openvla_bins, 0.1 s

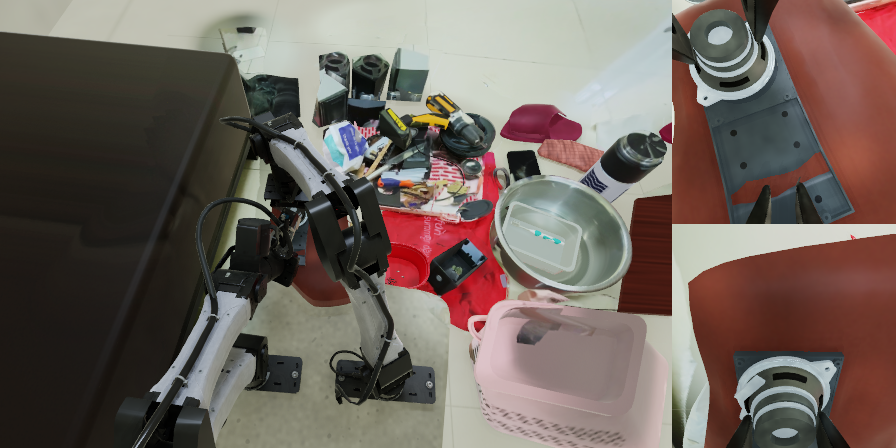R -98 -34 867, 0 48 87, 100 6 -4, 36. L -105 66 835, 28 -15 95, 91 37 -21, 13. Camera 917, 0 -48 -88

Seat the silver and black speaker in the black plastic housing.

128 128 128 128 128 128 83 128 128 128 128 128 128 37
